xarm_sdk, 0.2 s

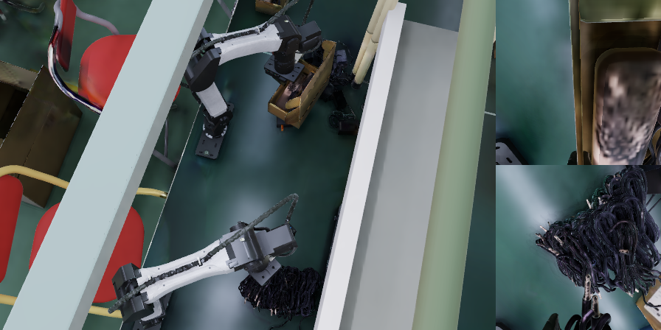R 262 -117 205, 19 1 -98, 85 -51 16, 27. L 176 444 130, 6 -1 -100, 96 -28 6, 3. Camera 277 -299 1392, -10 34 -94, 96 28 0
right.set_servo_cartesian([262.4, -116.8, 205.3, 170.8, -5.8, 59.8])
right.set_gripper_position(248)
left.set_servo_cartesian([175.9, 443.8, 130.4, 176.8, -0.6, 73.7])
left.set_gripper_position(25)

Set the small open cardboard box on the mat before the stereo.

right.set_servo_cartesian([259.3, -116.0, 214.0, 173.1, -7.7, 55.5])
right.set_gripper_position(0)
left.set_servo_cartesian([195.9, 402.8, 118.9, 176.9, 0.8, 61.2])
left.set_gripper_position(15)
